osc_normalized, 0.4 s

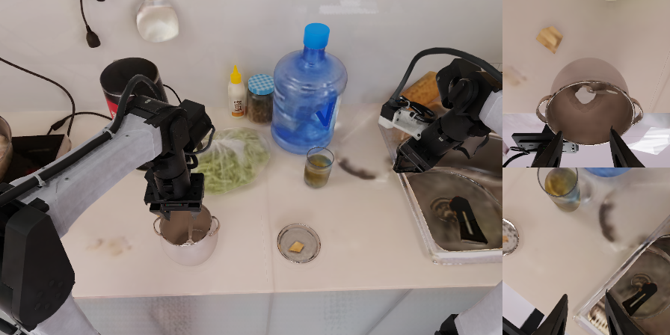R 355 -293 173, 25 22 -94, 67 -74 0, 37. L 262 171 144, -3 0 -100, -1 -100 0, 47. Camera -103 43 725, 64 -2 -77, -3 -100 0

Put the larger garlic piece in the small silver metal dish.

[0.000, 0.000, 0.000, 0.000, 0.000, 0.000, 0.20, 0.129, 0.303, 0.040, -0.021, 0.001, 0.374, -0.21]
